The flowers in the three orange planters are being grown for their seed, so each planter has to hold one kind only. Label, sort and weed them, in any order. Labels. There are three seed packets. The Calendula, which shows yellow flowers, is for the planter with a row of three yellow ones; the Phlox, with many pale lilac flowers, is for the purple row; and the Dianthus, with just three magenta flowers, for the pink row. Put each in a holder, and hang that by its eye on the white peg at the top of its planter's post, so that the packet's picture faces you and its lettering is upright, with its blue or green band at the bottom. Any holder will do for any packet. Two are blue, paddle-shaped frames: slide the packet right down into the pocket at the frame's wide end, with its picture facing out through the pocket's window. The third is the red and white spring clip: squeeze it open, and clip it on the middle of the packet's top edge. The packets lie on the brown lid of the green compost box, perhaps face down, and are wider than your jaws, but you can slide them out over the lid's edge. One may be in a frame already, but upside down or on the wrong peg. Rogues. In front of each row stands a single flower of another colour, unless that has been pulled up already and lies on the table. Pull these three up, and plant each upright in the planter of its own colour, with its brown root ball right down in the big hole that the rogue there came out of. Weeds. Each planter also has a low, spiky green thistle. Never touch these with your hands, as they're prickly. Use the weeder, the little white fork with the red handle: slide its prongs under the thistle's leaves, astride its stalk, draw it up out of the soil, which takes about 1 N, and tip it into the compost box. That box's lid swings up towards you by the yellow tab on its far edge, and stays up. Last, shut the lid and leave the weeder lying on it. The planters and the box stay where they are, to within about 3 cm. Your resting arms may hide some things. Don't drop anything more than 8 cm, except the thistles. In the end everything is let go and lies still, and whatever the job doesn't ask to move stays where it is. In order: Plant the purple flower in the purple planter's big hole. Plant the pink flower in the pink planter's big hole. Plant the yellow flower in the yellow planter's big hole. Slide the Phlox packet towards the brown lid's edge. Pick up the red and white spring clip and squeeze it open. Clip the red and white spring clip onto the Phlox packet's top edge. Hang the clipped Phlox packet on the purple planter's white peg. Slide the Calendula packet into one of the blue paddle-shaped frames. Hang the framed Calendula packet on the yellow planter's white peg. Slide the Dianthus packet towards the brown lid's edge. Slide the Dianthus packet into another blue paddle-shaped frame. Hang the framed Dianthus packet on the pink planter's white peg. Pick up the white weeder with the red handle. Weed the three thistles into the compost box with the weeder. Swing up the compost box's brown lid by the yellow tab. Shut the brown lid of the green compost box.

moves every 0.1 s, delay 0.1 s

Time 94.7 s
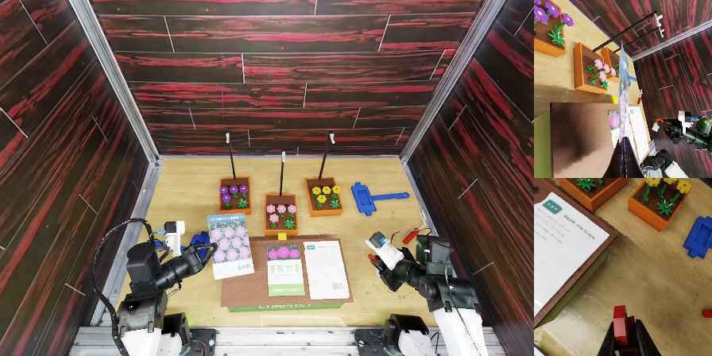C551 R581690324467575558574482565018 L472671326570524567549415479002

R468483505520478500490 L507446511522485488498
R468482504521478500490 L508444508521487484498
R468481504521479501490 L510446504518489482498
R467481503521479502490 L512448501515492480498
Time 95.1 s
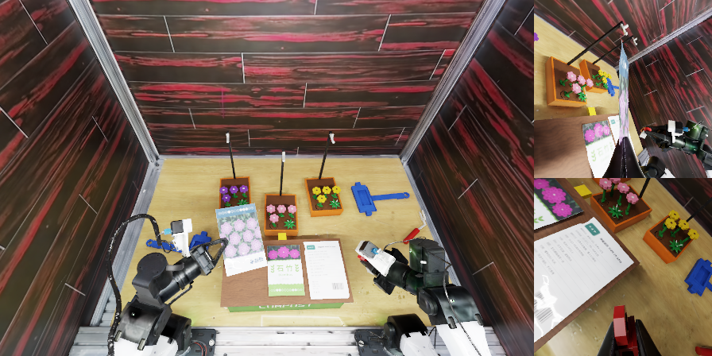C551 R572686322455566560558470576018 L480662325571509569543416467002

R467480502522479502490 L515455496511495481498
R467479501522479503490 L516460494508496481498
R467478500523479503490 L510467498505495483498
R467478499523479503490 L503471503504492484498
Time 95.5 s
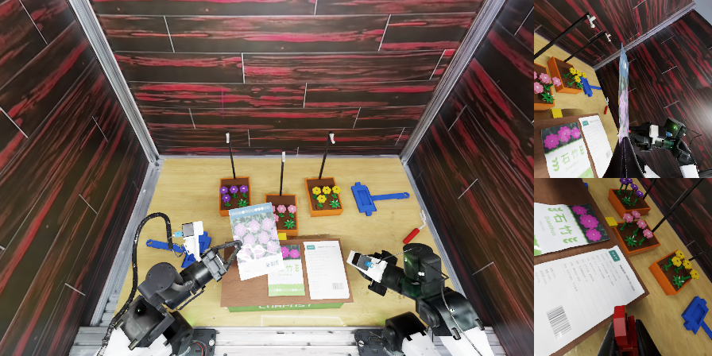C551 R563682320441555559541458581018 L491655319577496563530414459002

R467478497523479503490 L494473509503489486498
R467478496524480504490 L492474509504490487498
R467478494524480505490 L491477508503492489498
R468478493525481505490 L491479507503493490499
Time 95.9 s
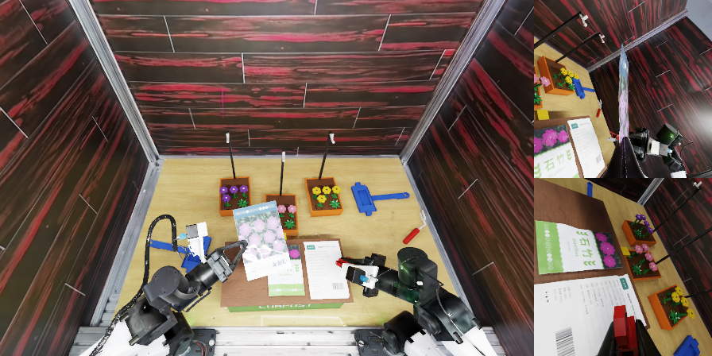C551 R552678316426544552522443579018 L492653319575492566526412459002

R469478493525482505490 L492481505503494491498
R470478492526482506490 L493481505503495492499
R471478492526483507490 L493482504503496492498
R472478491527483507490 L494484503503497493499
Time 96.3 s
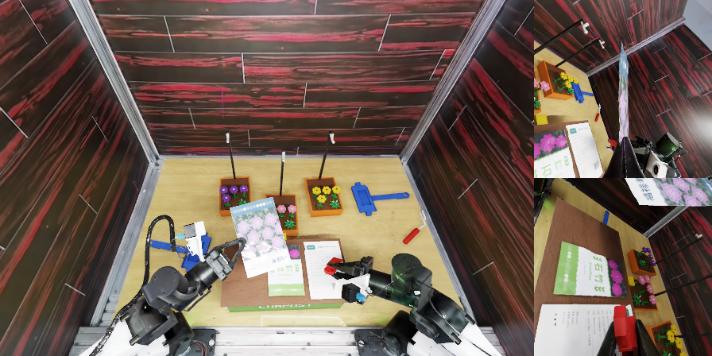C551 R545676312417535543509431572018 L492652320573490567525412460002

R472477488527483508490 L495487502502497495499
R472478487527483509490 L497491501502498497499
R472480485526482509490 L498495500
R472482484525482509490 L499497500
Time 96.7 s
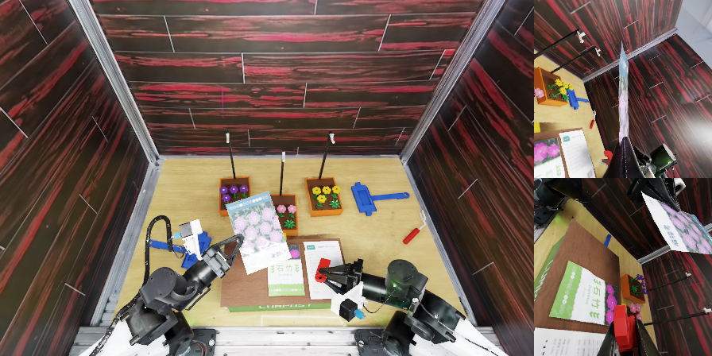C551 R537673307409523533500418557018 L491649321570485569522412459002

R473481482526482510490
R475481480526482511490
R477480479527483512490
R479480479527483513490
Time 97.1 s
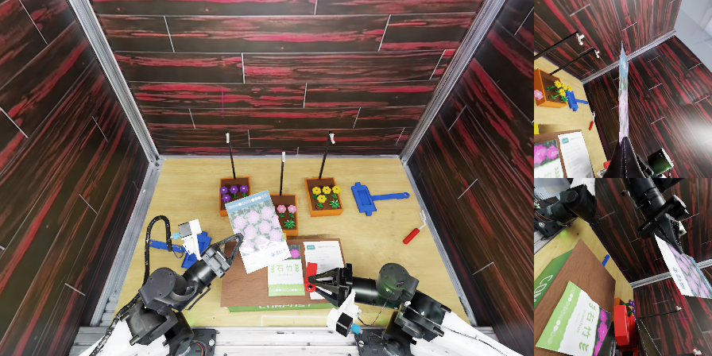C551 R530671301403515519494409540018 L490648321570484570522412458002

R481481478527483513490
R483482478527483514490
R485482477527483514490
R487483476527483515490
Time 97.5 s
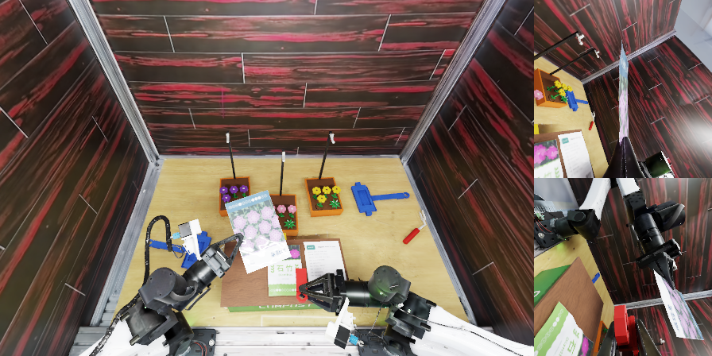C551 R524670295400506504495402520018 L490648321570484570522412458002

R489484476527483516490
R491485476527483516490
R494486477528483517490
R496486477528484518490
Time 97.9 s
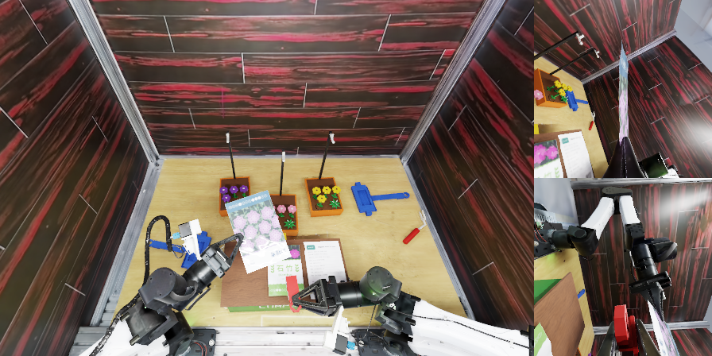C551 R519669290401499488501400500018 L490648321570484570522412458002

R498488478528484518490
R499490480528484518490
R497492490523486514490
R495495499519489511490
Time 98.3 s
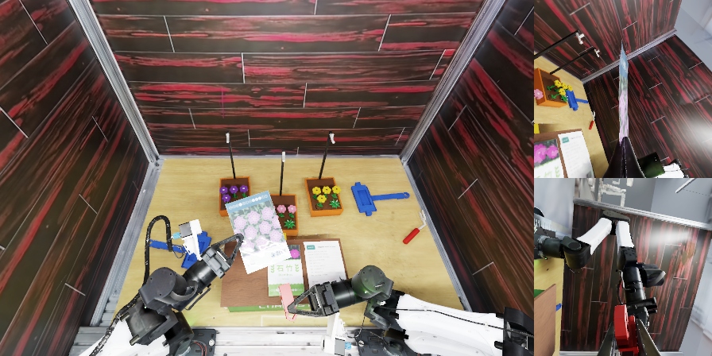C551 R516670285404494472512402481018 L491648321570485569522412458002

R497492502514493509490
R498485505511496510490
R499484506508498508490
R498488509506499506490
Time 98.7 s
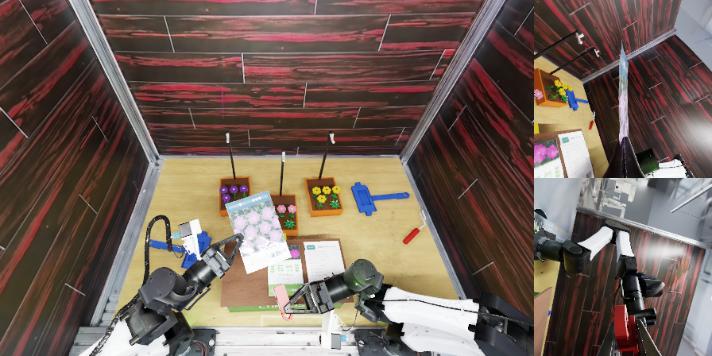C551 R515671286407494464516405474018 L491648321570485569522412458002

R497490509505500505490
R497492509504500504490
R497493509503500503490
R497492510503501503490
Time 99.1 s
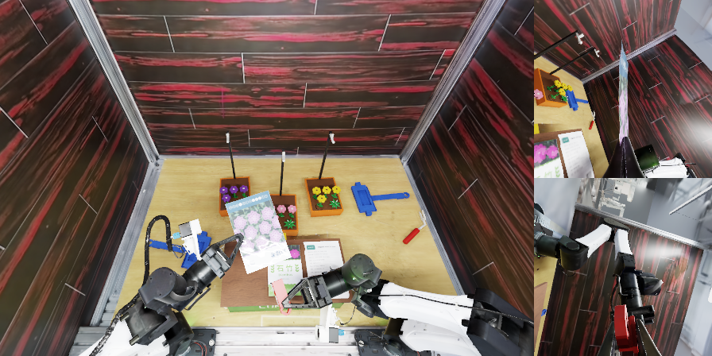C551 R513669289407494464517405473018 L491648321570485569522412458002

R497493508503501503490
R498495506503501503490
R499498504502500503490
R500498503502500503490
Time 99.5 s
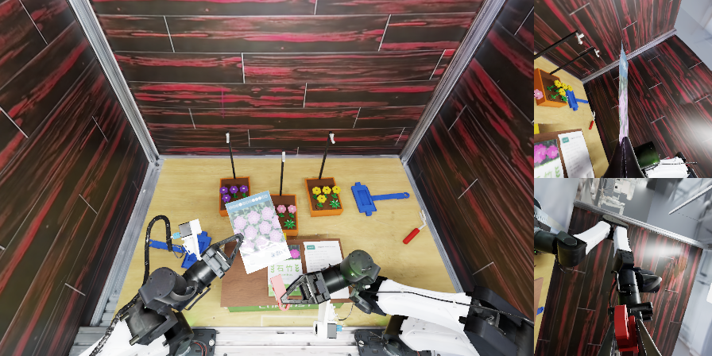C551 R513668291407494464517405473018 L491648321570485569522412458002

R500497503502500503490
R501495502502501503490
R501495502502501503490
R500496502502501503490
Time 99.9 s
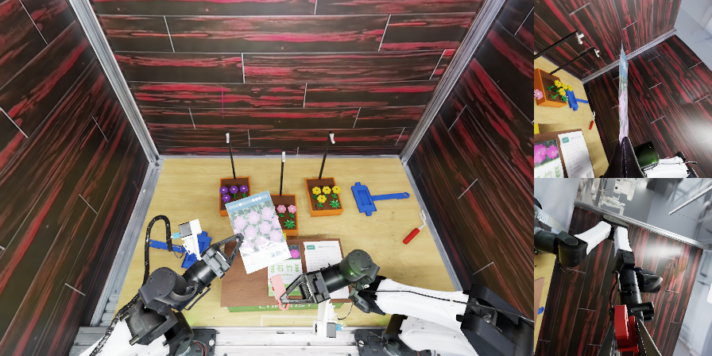C551 R513668291407493464518406472018 L491648321570485569522412458002

R500497502
hold
hold
hold
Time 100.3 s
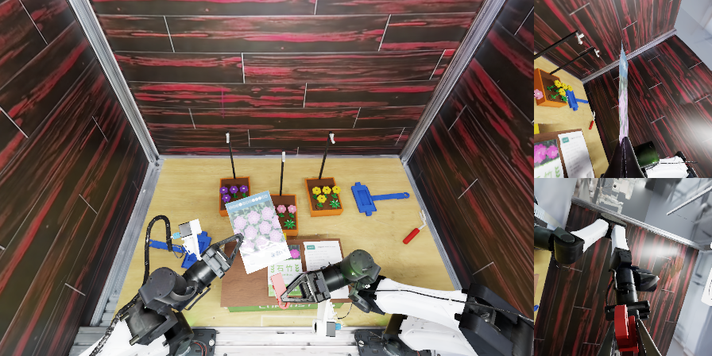C551 R513667291407491464520407470018 L491648321570485569522412458002

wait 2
R497497503
R495493505
R495493505
R496496504
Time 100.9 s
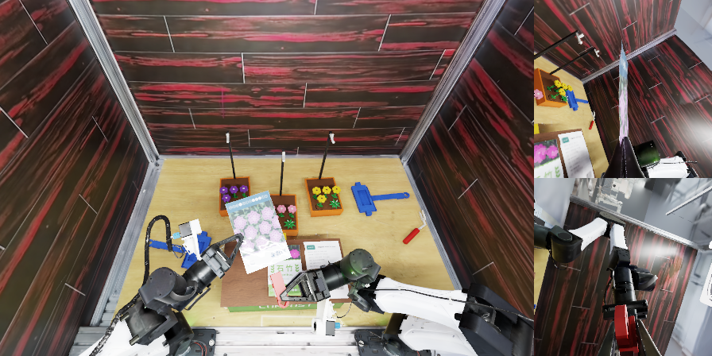C551 R512666292407491464521407469018 L491648321570485569522412458002

R498501502
R498503501498500497490
R499502501
hold
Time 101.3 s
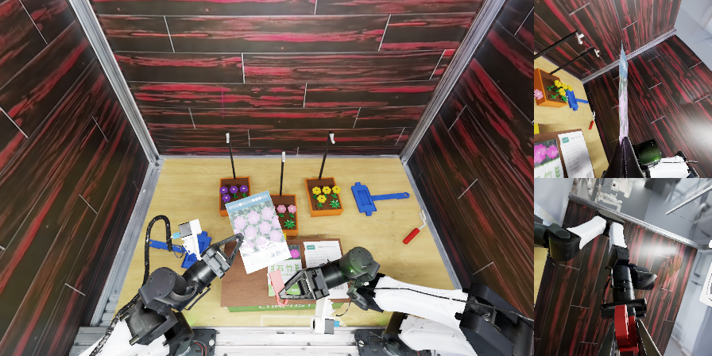C551 R512665292407491464520407470018 L491648321570485569522412458002

hold
hold
hold
R499496503
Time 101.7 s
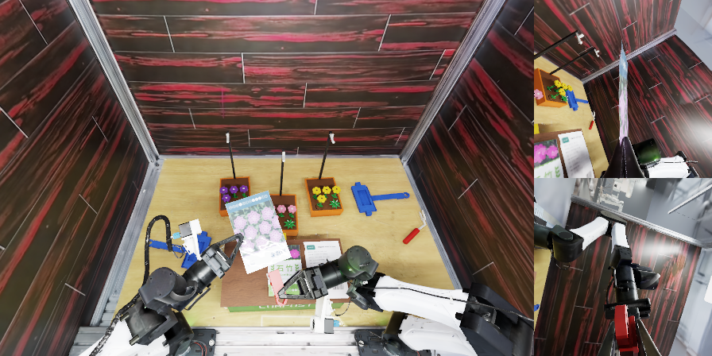C551 R511666293407493464518406472018 L491648321570485569522412458002

R497493507
R496492509
R496495509
R496500508
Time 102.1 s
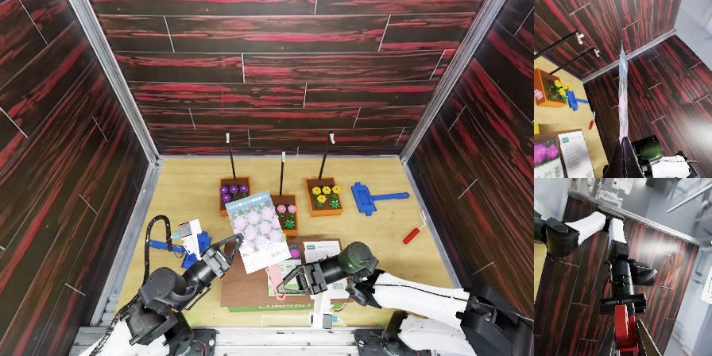C551 R510663295407491465520407470018 L491648321570485569522412458002

R497502504
R497502503
R497501504
R497500506
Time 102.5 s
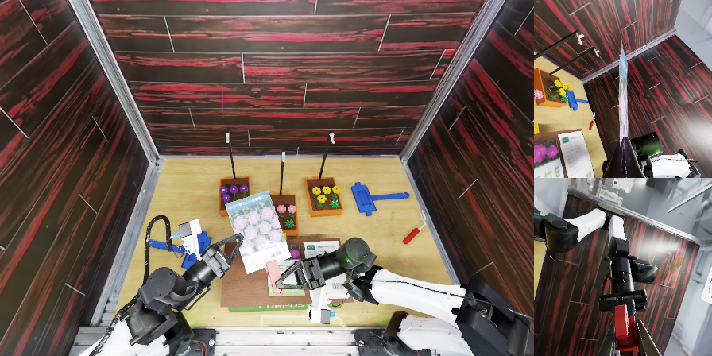C551 R510662297407492465520407470018 L491648321570485569522412458002

R497500506
R498501503
R499503500
R499504499
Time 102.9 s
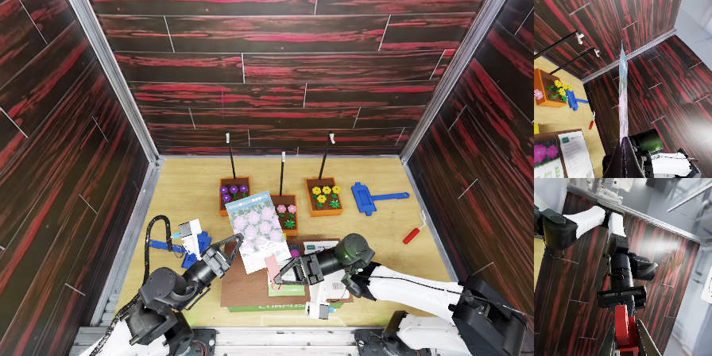C551 R509661299407491465520407470018 L491648321570485569522412458002

R499504499
R499504500
R500502499
hold
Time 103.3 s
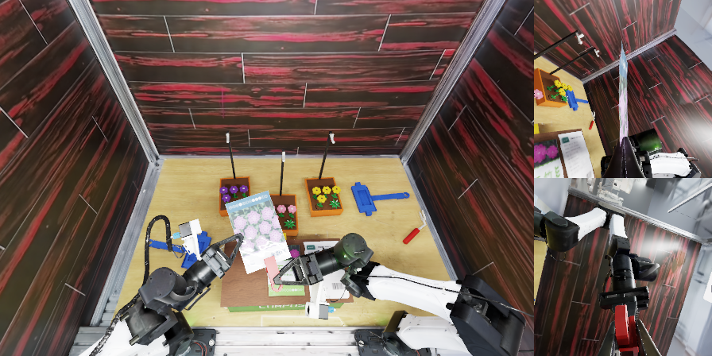C551 R509662299407492464519406471018 L491648321570485569522412458002

hold
hold
R500501500501500501507
R499502501
R499504502501500501514
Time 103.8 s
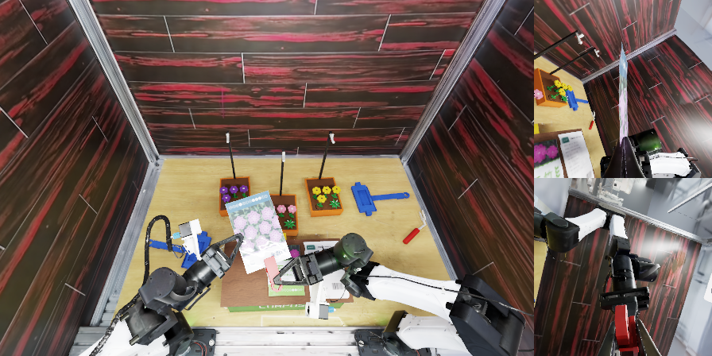C551 R509662299407492464519406471018 L491648321570485569522412458002

R499505502500500500505
R499505502500500500508
R500505502
R500505502500500500531
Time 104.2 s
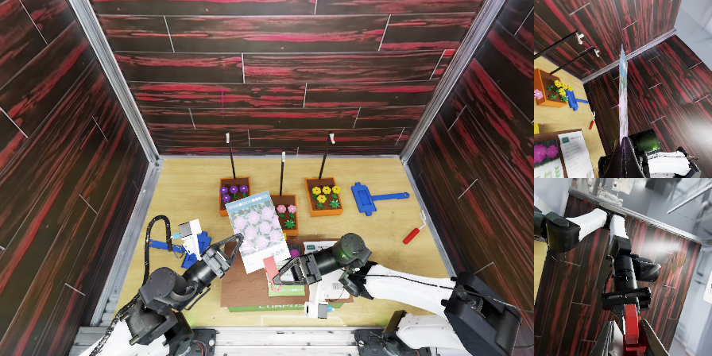C551 R508663300407492464520406471029 L491648321570485569522412458002

R500505502500500500527
R501504501500500500514
R501504500
R509503498500497500500
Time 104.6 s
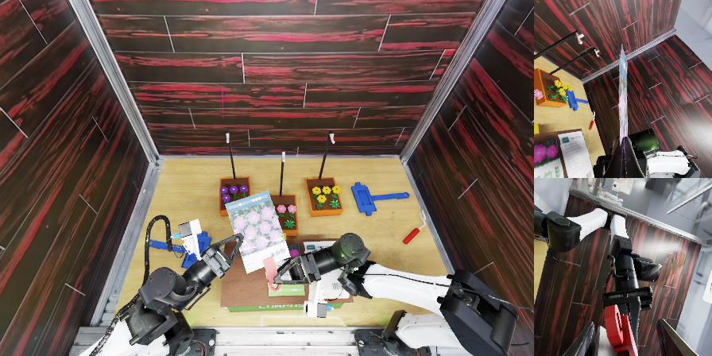C551 R508663300407492464520407470057 L491648321570485569522412458002

R517502497500495500500
R525503499501495500500
R529502500501495500500
R527503505499499498491
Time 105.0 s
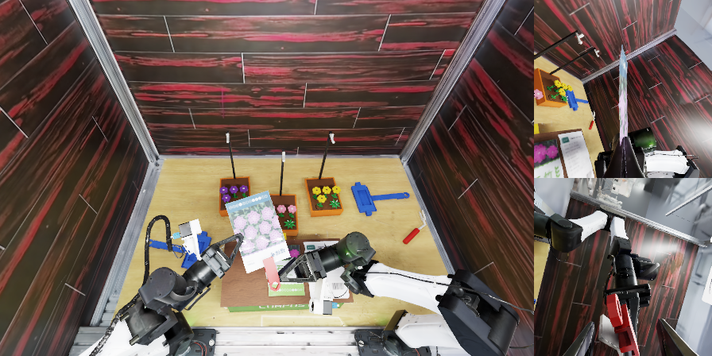C551 R512664302408492462520406471057 L491648321570485569522412458002

R523504508496504495491
R524492506497506497485 L502501498499502500499
R525482504498506498489 L504503496499503501499
R520479501499506500494 L509507491496509504499
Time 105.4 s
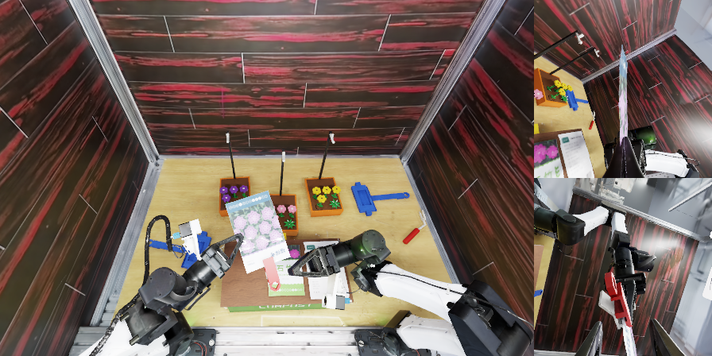C551 R521662305406492467519407470041 L491648321571485569522412458002

R514481499499505500500 L512511486494515506499
R504489498498503499500 L514511482492520507499
R497494500498503498500 L514513479489523508499
R495498502498502498500 L514512477488525509499
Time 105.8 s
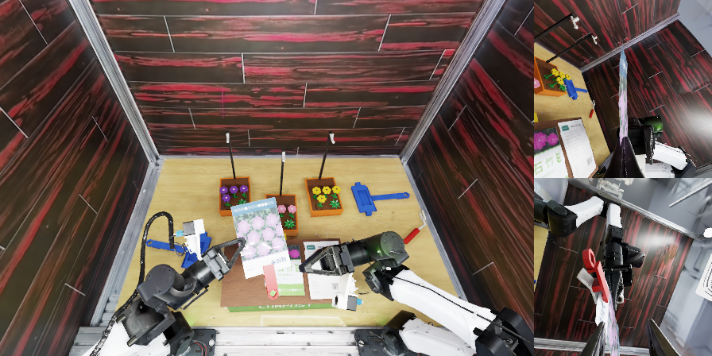C551 R525655304405491470519408467038 L492649318578490562521412458002

R496499503498503499500 L514511476488525509499
R497499502 L512511480490520508499
R497498502 L510508484491517506499
R498498501 L507504490493514505499
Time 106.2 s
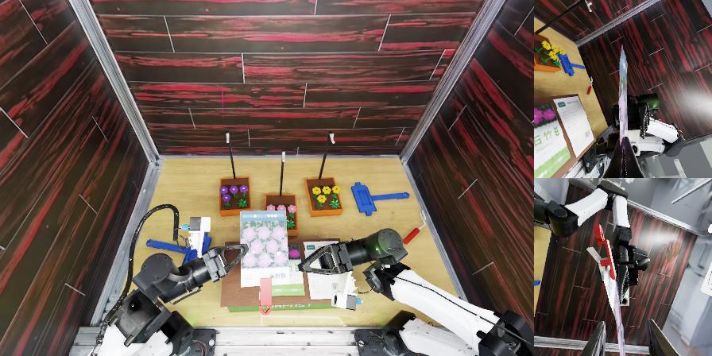C551 R525656305404492472517406469038 L495649312589501545520410462002

R498498501 L504500495494511505499
R499498501 L504498496495510505499
R499498500 L504498496495511504499
R500498500 L504500497496509503499
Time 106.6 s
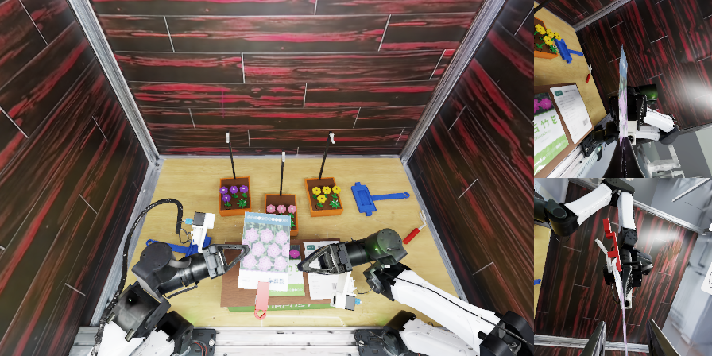C551 R524656305404492473516406469038 L495647312592505539521409464002

L504503496496508503499
L504504494496509503499
L503503496497506502499
L502503498497504502499
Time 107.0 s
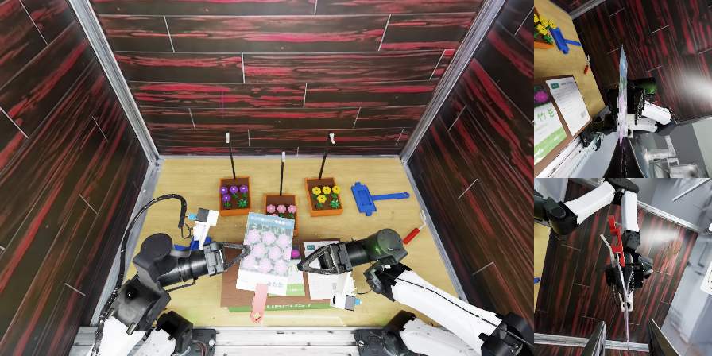C551 R524655305404492473517407468038 L495646312594508532520409465002

L502505498498503502499
L501504499498502501499
L501504500
L501503501
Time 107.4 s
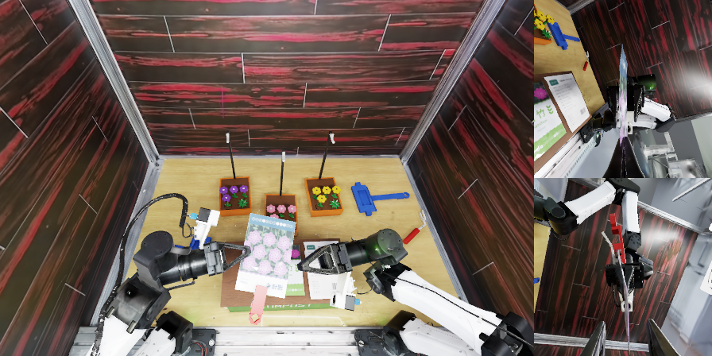C551 R524655305404492473517407468038 L496647311595510530520408465002

L501503501
L500502501
hold
hold
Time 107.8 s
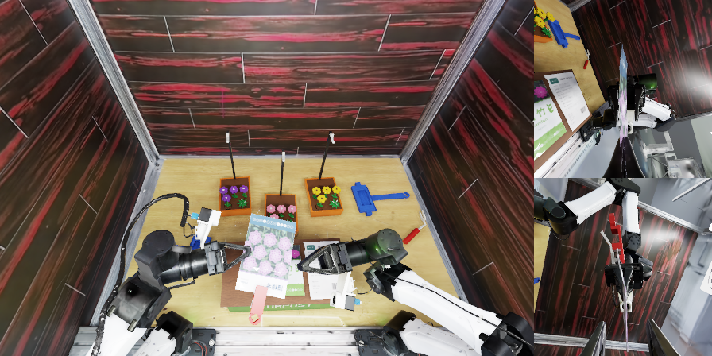C551 R524655305404492473517407468038 L496647311595510529520408466002

hold
R493499498
R486498495500500501500
R482499494
R482501498
R484504502499503500500
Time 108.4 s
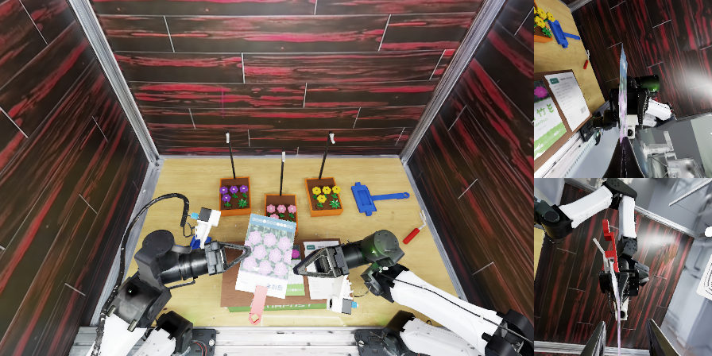C551 R521654302405491470519407467038 L496647311595510529520408466002

R488504504499503500500
R490504503
R490502503
R489501501
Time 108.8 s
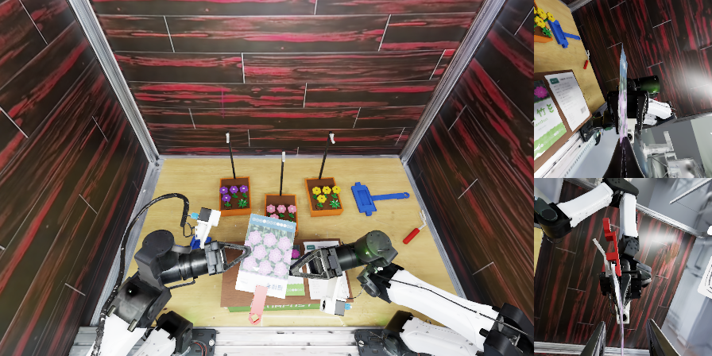C551 R517654301405490472519407468038 L496647311595510529520408466002

R488502501
R489504501
R492504502
R495504503
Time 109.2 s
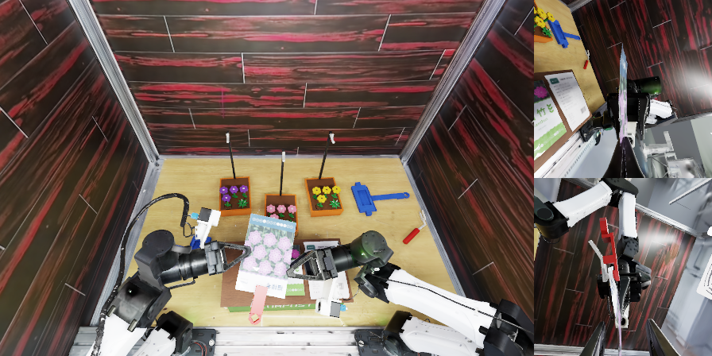C551 R515653301405490472519407467038 L496647311595510529520408466002

R497504503
R497504503
R497504502
R497504502
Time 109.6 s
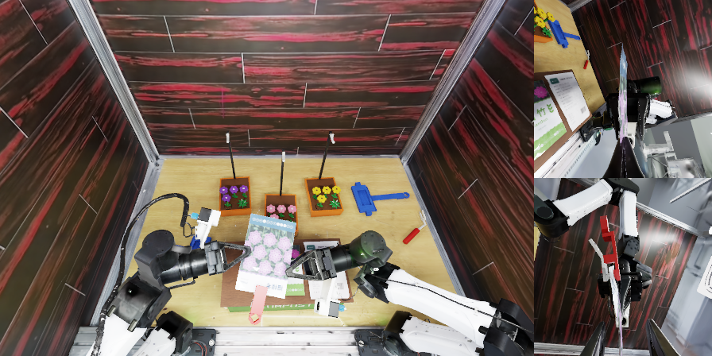C551 R514653301404490472519407467038 L496647311595510529520408466002

R498503501
R499502501
hold
hold
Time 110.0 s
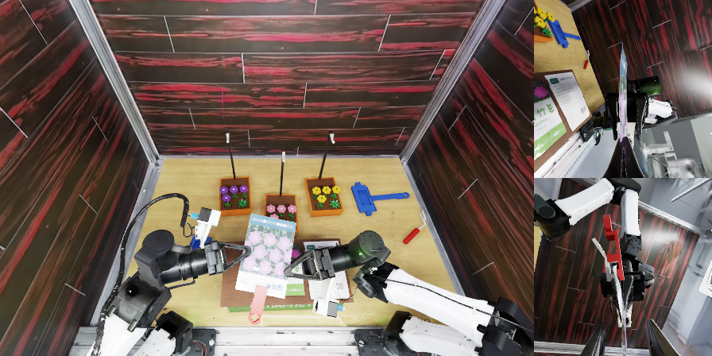C551 R514654301404491473518407468038 L496647311595510529520408466002

R500500500500500501462
R500500500500500501462
R500500500500500501484
hold
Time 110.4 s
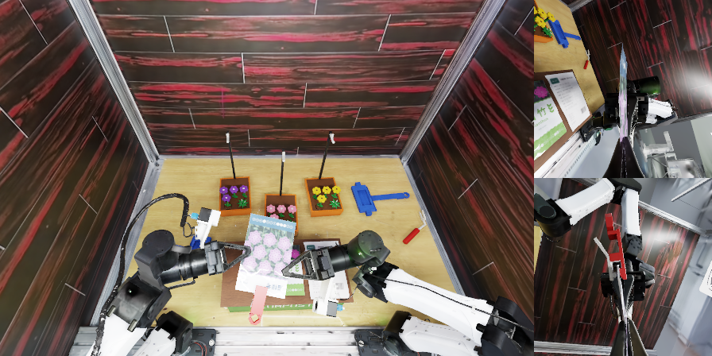C551 R514654302404491473518407468004 L496647311595510529520408467002

hold
hold
hold
hold
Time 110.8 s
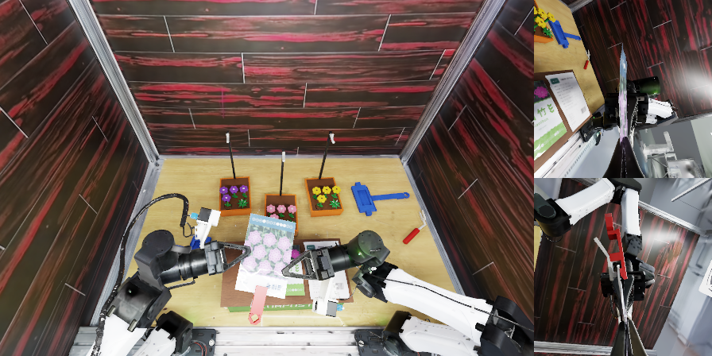C551 R514654302404490473518407468003 L496647311595510529520408467002

hold
hold
hold
hold
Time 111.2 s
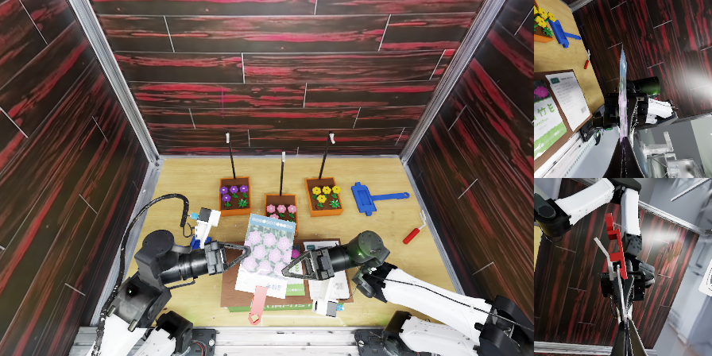C551 R514655302404490473518407468003 L496647311595511529520408467002

hold
L500500500501500500525
L500500500501500500525
L500500500501500500518
hold
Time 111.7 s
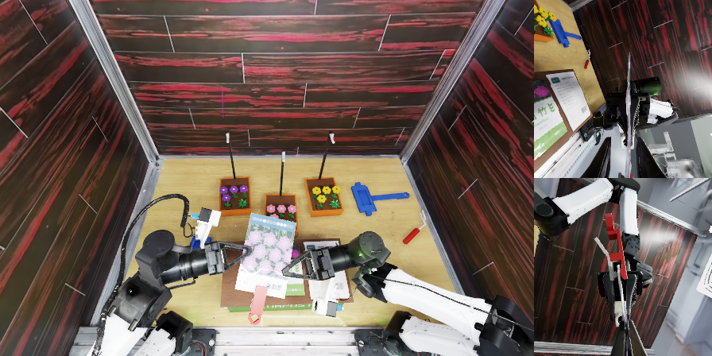C551 R514654302404489473520408467003 L496648311595511529521408467025

L500498500
R500502500
hold
R500502500
L499501494499503501500
L497504488498506502500
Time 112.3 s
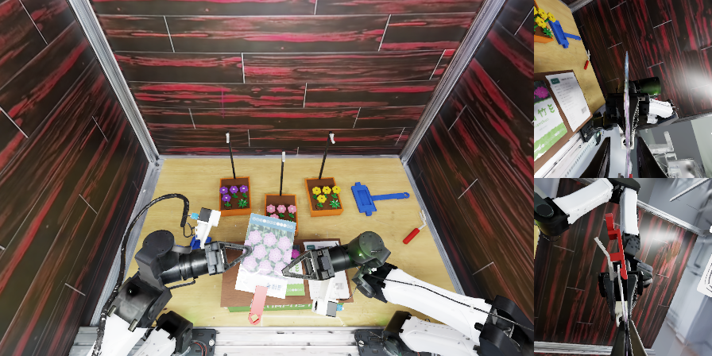C551 R514654302404490473519407467003 L496648311595510529520408466026

L490505479497510502500
L483505472496513501500
R499504506499505498498 L480501476497509501500
R497507512498510497498 L481497479498507500500
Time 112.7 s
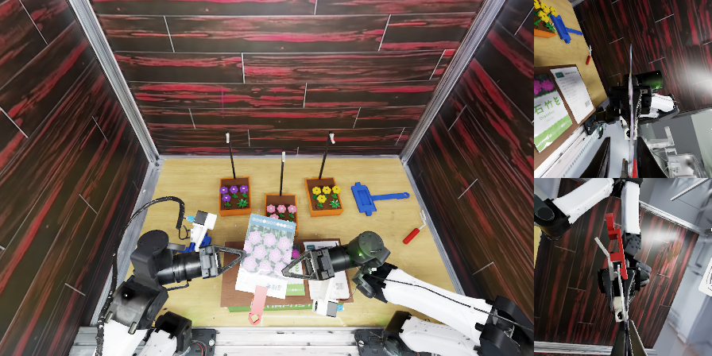C551 R514654302404490474518407468003 L492649309596512526521408466026

R498511518499517496498 L485497483495504500500
R499515522499522494498 L487500487491501500500
R502517524500525493498 L491503494485497500500
R503517525500527493498 L492506502479493499500
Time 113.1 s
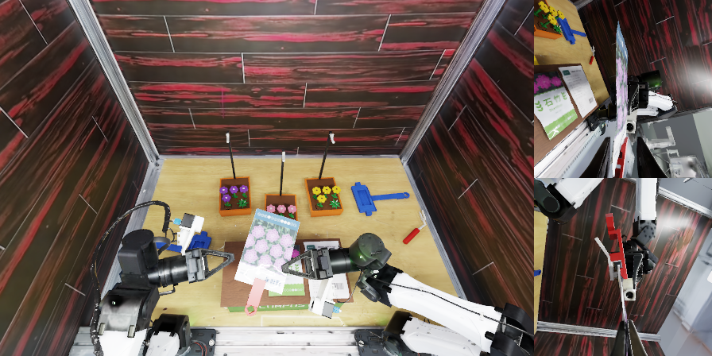C551 R514656305401493488511406468003 L486648308595514529523408468026

R505518526501528493498 L493507507476491499506
R507518527501529493498 L492506512474487499506
R509515528501530494498 L493506515473486500505
R510512529501530495498 L493506516472485500500
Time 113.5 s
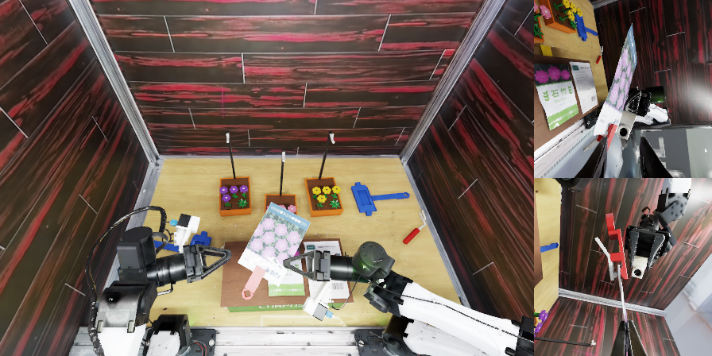C551 R516660311401499516496406467003 L483650311591520535526404489032

R511510529501530496498 L495508517472485500500
R512508529502531496498 L497509517471486500500
R514507529502531497498 L499512518471488501506
R515505528502531497498 L499512520471488502506
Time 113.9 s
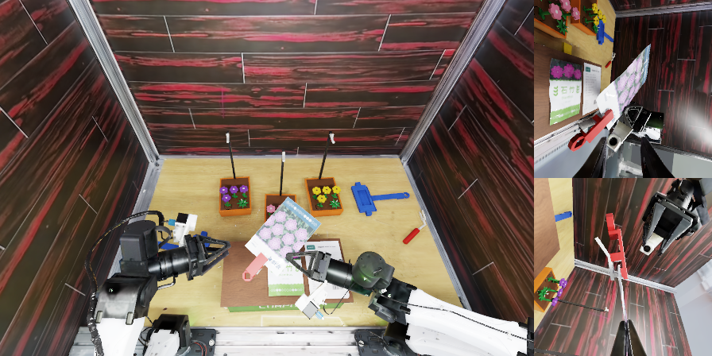C551 R517662315408503538485406470003 L483652315587529540527404511034

R517505529502531498498 L501513524471489503507
R517504527502531498498 L503514526472490504500
R517505526502530498498 L505515528472491504505
R516505525501530498498 L507516528472491504500
